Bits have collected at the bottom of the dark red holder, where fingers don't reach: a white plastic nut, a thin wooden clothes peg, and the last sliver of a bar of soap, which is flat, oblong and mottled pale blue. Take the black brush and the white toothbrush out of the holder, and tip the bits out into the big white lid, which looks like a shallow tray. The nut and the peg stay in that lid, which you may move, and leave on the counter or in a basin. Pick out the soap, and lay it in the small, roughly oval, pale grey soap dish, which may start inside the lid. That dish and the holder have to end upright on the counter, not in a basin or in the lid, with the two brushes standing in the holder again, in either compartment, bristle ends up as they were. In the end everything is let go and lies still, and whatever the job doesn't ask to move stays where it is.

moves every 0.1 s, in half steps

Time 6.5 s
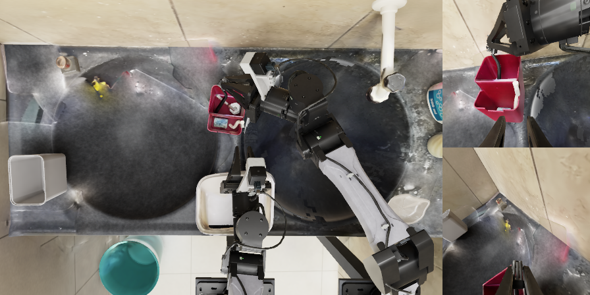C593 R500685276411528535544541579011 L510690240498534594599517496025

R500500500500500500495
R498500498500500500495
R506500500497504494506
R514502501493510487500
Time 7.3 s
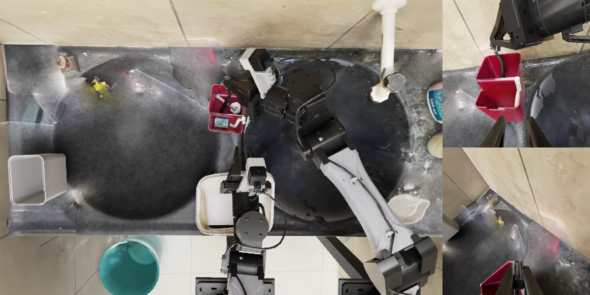C593 R502685277416537540553541574012 L510690240498534594599517496025

R513270491530518497500
R504220496549514508500
R544258480550518506500
R586320461542520499500
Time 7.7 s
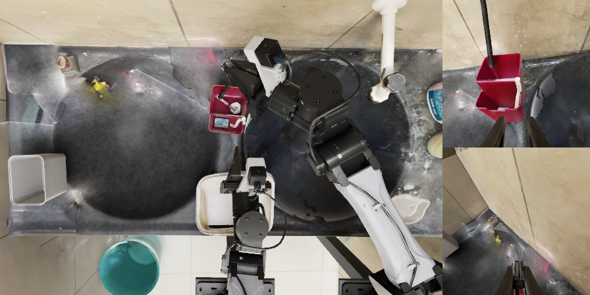C593 R504655278420531552560527575012 L510690240498534594599517496025

R623394440531526493500
R638428439531528493500
R645454440533530493500
R644460436535530493500
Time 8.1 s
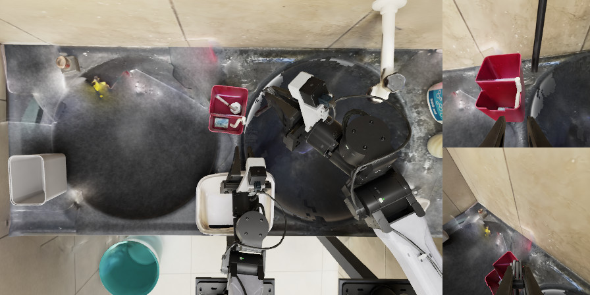C593 R525655266430535562571518568012 L510690240498534594599517496025

R635458427537528493500
R627454424537526495500
R610450433534522497500
R595452444532518499500
